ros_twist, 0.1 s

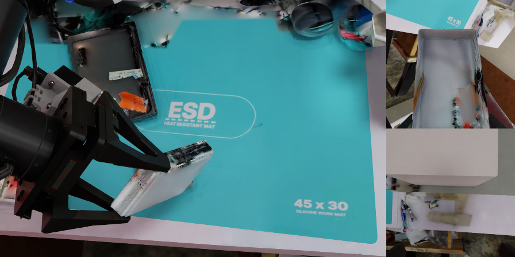R 276 -355 316, 46 2 -89, 0 -100 -2, 92. L 215 116 172, -9 -77 -64, 44 -60 66, 64. Camera -2 -6 703, 45 12 -88, 6 -99 -11

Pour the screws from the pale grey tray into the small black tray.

right_twist: {linear: {x: 0.000, y: 0.000, z: 0.000}, angular: {x: 0.00, y: 0.00, z: 0.00}}
right_gripper: {position: 0.092}
left_twist: {linear: {x: -0.010, y: -0.080, z: -0.025}, angular: {x: 0.55, y: -0.40, z: 0.14}}
left_gripper: {position: 0.053}
